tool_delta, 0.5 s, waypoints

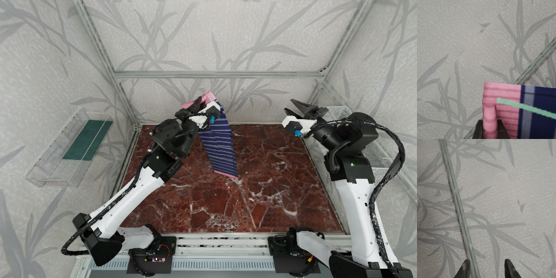R 266 369 439, -55 -11 83, 29 -96 7, 31. L -30 363 464, 34 -26 90, 68 73 -5, 12. Camera 887, -1 77 63, 100 1 0

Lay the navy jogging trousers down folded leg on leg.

R504374376526450576501 L498449433476537496488
